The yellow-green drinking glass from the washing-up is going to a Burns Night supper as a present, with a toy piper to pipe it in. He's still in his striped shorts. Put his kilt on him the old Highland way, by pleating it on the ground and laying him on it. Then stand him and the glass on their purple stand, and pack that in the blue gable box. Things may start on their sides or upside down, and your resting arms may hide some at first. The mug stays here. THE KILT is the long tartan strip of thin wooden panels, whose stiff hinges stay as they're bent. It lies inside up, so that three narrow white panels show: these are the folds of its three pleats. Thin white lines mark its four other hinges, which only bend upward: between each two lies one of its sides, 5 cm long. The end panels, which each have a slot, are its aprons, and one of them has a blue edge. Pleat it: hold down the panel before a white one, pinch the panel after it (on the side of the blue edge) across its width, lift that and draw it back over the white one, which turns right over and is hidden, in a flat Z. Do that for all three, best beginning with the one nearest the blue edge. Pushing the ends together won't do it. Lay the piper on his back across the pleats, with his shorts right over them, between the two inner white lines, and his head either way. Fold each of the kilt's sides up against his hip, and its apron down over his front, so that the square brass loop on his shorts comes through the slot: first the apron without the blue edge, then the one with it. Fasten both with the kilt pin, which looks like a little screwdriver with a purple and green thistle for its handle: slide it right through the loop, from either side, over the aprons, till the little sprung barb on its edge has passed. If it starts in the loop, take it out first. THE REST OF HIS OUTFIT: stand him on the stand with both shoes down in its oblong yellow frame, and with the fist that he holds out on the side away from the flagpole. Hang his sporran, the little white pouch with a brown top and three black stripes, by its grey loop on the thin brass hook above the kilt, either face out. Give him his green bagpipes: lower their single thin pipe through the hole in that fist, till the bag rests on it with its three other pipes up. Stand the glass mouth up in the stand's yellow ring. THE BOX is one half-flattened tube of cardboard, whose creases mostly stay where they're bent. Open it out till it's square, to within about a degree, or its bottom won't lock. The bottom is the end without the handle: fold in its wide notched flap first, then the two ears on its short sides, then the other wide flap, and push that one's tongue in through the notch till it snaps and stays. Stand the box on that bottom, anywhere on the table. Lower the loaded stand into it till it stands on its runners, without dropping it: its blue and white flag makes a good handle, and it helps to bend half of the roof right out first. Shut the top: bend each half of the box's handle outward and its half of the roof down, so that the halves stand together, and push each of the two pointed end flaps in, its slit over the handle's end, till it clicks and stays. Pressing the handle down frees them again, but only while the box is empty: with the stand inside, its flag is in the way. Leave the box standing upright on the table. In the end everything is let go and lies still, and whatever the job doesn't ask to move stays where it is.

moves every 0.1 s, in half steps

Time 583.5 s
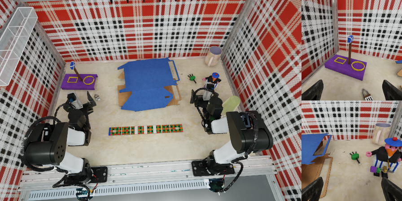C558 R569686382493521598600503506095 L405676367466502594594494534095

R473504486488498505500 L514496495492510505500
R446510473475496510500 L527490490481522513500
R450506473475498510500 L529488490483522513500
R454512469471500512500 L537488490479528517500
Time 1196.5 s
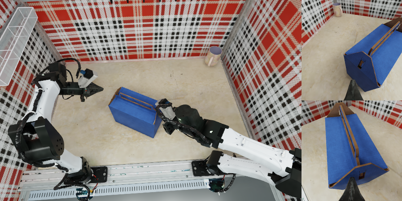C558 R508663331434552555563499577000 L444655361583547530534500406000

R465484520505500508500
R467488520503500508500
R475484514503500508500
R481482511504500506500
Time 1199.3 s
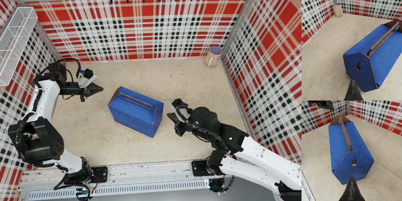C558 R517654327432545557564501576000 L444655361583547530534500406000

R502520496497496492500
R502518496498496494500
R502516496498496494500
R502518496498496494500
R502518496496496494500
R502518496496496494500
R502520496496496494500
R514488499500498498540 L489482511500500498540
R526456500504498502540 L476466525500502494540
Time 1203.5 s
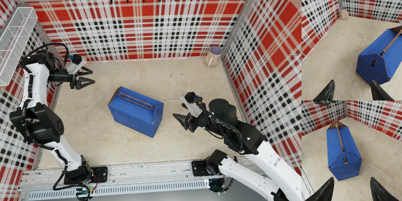C558 R527644328432545558565500576059 L434645371583547531535500406058

R498516496494496496500 L502502494
R498516498494498496500 L502502494
R498516498496496496500 L504502494
R498516498496496496500 L504502494
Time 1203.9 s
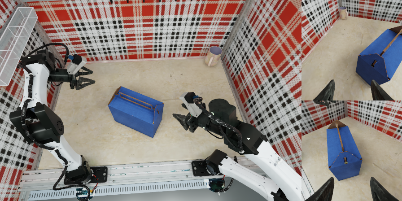C558 R527644328432545558565500576059 L434645371583547531535500406058

done
